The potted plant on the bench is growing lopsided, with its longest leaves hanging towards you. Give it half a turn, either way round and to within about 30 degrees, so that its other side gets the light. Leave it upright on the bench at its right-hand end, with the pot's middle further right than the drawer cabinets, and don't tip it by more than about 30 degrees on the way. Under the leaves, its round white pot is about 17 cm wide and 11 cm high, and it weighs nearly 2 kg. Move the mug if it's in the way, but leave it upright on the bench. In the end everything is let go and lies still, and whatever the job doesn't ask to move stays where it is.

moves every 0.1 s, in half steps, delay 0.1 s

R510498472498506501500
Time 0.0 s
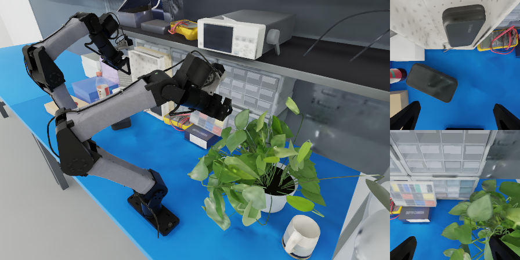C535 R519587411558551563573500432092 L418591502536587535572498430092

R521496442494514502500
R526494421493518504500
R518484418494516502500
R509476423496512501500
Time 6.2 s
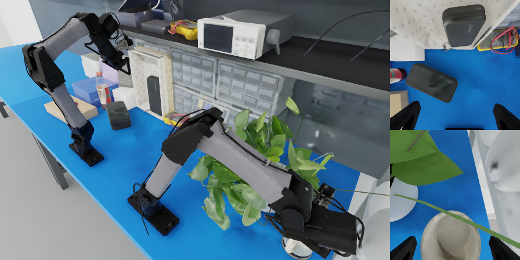C535 R575640337552573544565500424092 L418591502536587535572498430092

R500534506
R500536506
R500536506
R498536504
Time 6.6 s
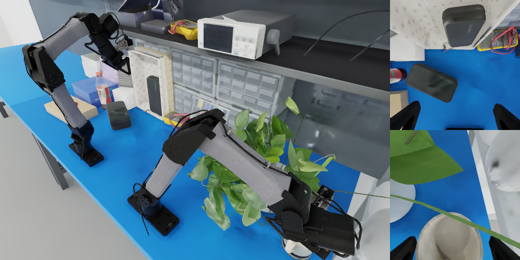C535 R576642338553573544565499424092 L418591502536587535572498430092

R498530504
R495524504504504502495
R495520504504504502495
R494518505503504503490
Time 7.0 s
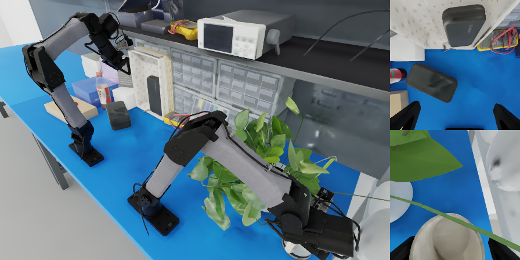C535 R576644338553573544564499424089 L418591502536587535572498430092

R494516505503504503490
R494516502503502503490
R496510498501502502490
R497508497501502502490
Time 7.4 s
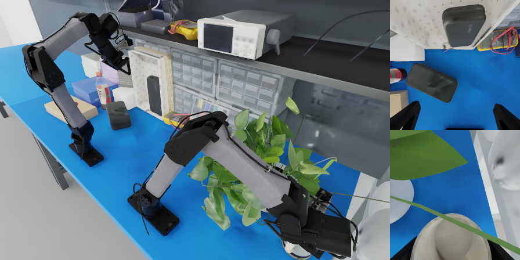C535 R576645339552573544564501423078 L418591502536587535572498430092

R497508497501502502495
R497508497501502502495
R499506498501502502495
R499506498501502502505
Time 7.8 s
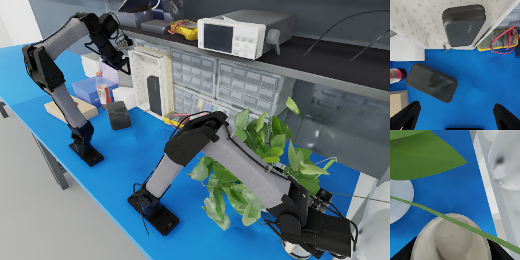C535 R576645339552573544564501423078 L418591502536587535572498430092

R497508497
R496508498
R497506500
R497508500
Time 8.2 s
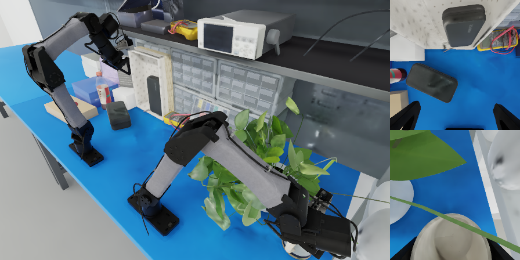C535 R576645339552573544564501423078 L418591502536587535572498430092

R497506500
R497506500
R497506500
R497508500
R497508497
R496506498
R496508498
R497508500
R482472473
R464438447
R451408423502496499500
R446378401502496496500
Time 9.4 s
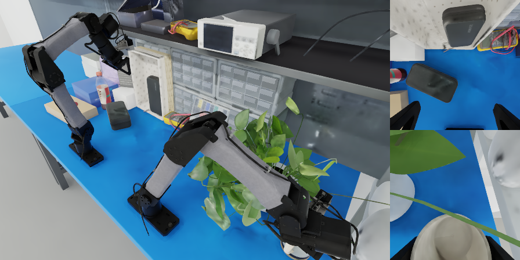C535 R573644336551574544563503422078 L418591502536587535572498430092

R448356413502494490500
R441350442505490488500
R435346483512494489500
R433340508516498488500
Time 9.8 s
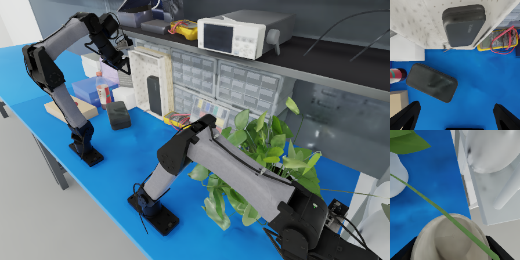C535 R566628316554575538560498420078 L418591502536587535572498430092

R450374525518498490500
R470396532514496485500
R483412536510494484500
R489416530505494482500
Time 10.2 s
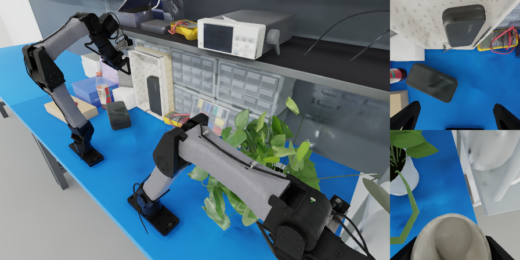C535 R560621315553575541558504418078 L418591502536587535572498430092

R494416527504494480500
R496416525503494479500
R496420522501496480500
R497436518501496483500
